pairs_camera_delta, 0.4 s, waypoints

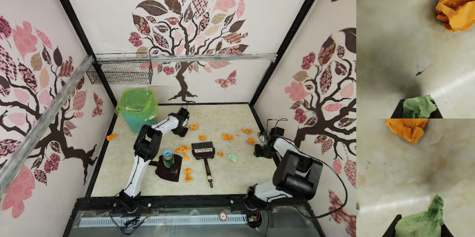R 492 219 879, 5 44 90, 99 12 -12, 38. L 21 110 1017, 15 44 89, 86 39 -33, 26. Camera 888, -1 -63 -77

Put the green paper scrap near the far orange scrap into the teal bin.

R: position x=-48 y=-95 z=+11 rotation rx=+1.5 ry=+2.1 rz=-1.6 grip=-38 | L: position x=-8 y=-107 z=-137 rotation rx=+13.9 ry=+7.4 rz=-2.8 grip=-26
